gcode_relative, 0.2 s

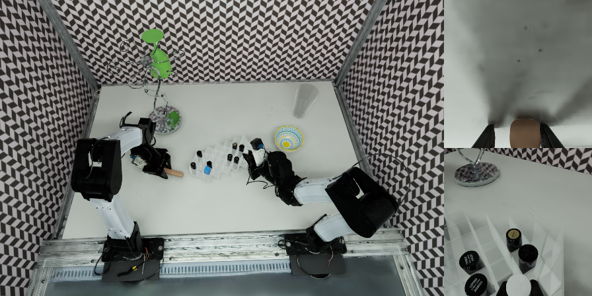R 304 -94 89, 76 53 -38, 57 -82 -1, 16. L 279 213 15, -13 -35 -93, 95 -31 -1, 38. Camera -155 16 933, 50 -2 -86, -3 -100 0

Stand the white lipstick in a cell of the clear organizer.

T1 G91 G1 X-0.4 Y0.0 Z-1.5 A-0.3 B0.5 C0.0 S1.2
T2 G91 G1 X-1.5 Y0.9 Z0.1 A0.0 B0.0 C0.0 S38.6
